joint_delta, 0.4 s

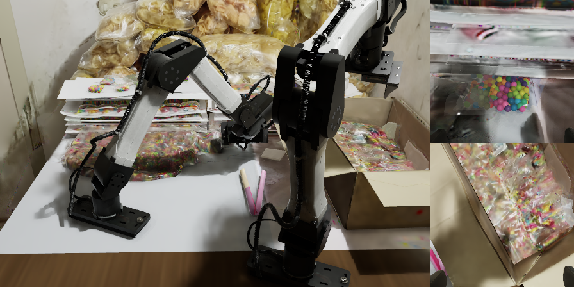R joints -13 76 98 -83 -5 -11, 275 -277 319, 48 -2 -88, -2 -100 2, 94. L joints -34 123 74 -6 -46 -47, 464 59 47, 73 37 -57, 46 -89 2, 93. Camera -629 -319 642, 81 35 -48, 40 -92 0

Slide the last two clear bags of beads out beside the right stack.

L513553518526511516501
